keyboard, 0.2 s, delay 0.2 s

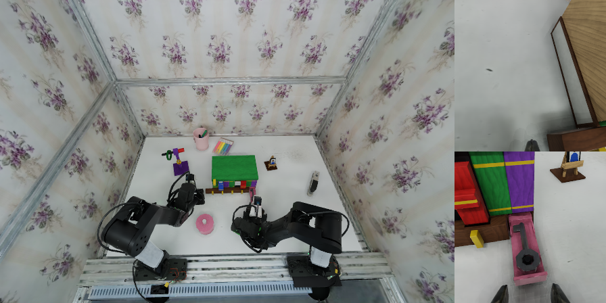R 132 851 373, 12 38 92, 99 1 -14, 39. L -135 851 449, 25 60 76, 95 -30 -8, 0. Camera 884, 0 77 64, 100 0 0

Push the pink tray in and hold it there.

L> r1
